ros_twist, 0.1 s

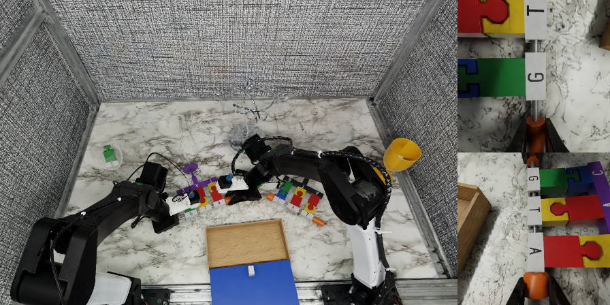R 291 36 23, -24 67 -71, 94 33 -1, 23. L 226 209 21, 10 -27 -96, -93 -36 1, 17. Camera -92 49 844, 57 -1 -82, -2 -100 0

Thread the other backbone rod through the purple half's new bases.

right_twist: {linear: {x: -0.009, y: 0.025, z: 0.002}, angular: {x: 0.00, y: 0.00, z: 0.00}}
right_gripper: {position: 0.000}
left_twist: {linear: {x: -0.005, y: -0.011, z: 0.003}, angular: {x: -0.03, y: 0.05, z: -0.03}}
left_gripper: {position: 0.000}
